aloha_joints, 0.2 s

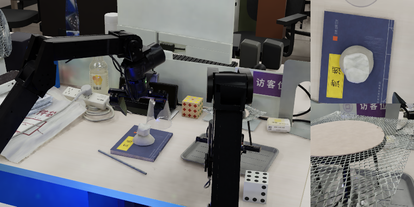R joints 18 112 35 70 14 2, 460 -212 84, 99 4 -16, 4 -100 -1, 4. L joints -34 130 127 -68 -13 -37, 451 59 109, 33 4 -94, 11 -99 0, 88. Camera -749 -468 699, 85 34 -39, 37 -93 0
[-0.589, 2.277, 2.212, -1.190, -0.229, -0.651, 1.00, 0.313, 1.950, 0.615, 1.215, 0.241, 0.034, 0.04]

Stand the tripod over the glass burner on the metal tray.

[-0.589, 2.277, 2.213, -1.190, -0.229, -0.651, 1.00, 0.313, 1.970, 0.615, 1.252, 0.240, 0.040, 0.00]
